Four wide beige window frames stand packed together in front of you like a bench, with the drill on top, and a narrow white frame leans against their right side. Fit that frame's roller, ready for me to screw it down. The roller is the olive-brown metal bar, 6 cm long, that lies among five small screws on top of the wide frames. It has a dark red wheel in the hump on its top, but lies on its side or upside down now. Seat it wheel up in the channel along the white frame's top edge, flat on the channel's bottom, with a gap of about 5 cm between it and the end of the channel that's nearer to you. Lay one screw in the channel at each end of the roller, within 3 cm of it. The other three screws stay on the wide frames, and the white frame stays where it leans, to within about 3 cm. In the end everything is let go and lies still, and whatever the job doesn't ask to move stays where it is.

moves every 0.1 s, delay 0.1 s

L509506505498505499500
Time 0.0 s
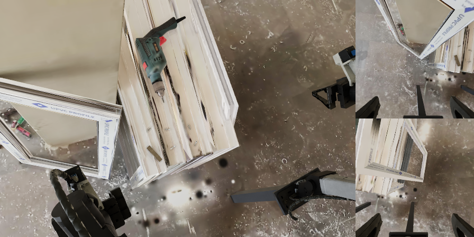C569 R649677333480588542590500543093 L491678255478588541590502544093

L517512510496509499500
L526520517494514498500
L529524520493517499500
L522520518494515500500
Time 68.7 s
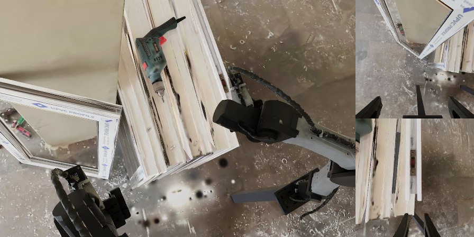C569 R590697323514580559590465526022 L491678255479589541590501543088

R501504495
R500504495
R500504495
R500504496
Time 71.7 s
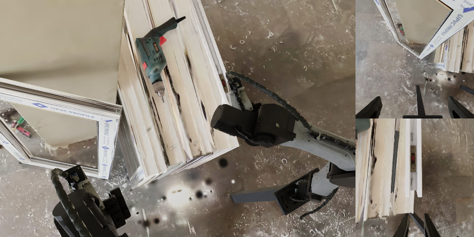C569 R590698321516579559589463526022 L491678255479589541590501543088

done
